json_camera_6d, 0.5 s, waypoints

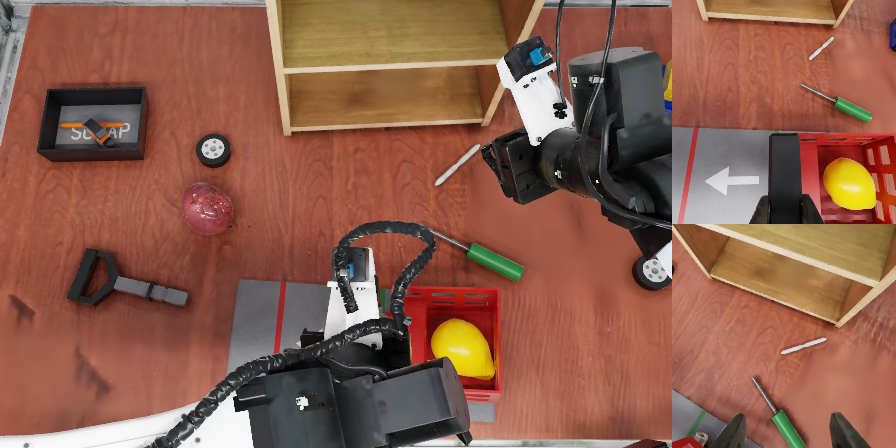R 192 -87 688, -27 -25 93, 91 -39 16, 50. L 34 99 657, 18 -37 91, 98 -1 -19, 18. Camera 855, 0 -37 -93
{"right": {"position": [0.192, -0.087, 0.688], "rotation": [-0.323, -0.884, -0.338, 0.906, -0.392, 0.160], "gripper": 0.050}, "left": {"position": [0.034, 0.099, 0.657], "rotation": [-0.078, -0.931, -0.357, 0.981, -0.007, -0.194], "gripper": 0.018}}

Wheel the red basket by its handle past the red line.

{"right": {"position": [0.191, -0.087, 0.688], "rotation": [-0.323, -0.884, -0.338, 0.906, -0.392, 0.160], "gripper": 0.051}, "left": {"position": [0.019, 0.100, 0.666], "rotation": [-0.137, -0.934, -0.329, 0.955, -0.037, -0.294], "gripper": 0.000}}
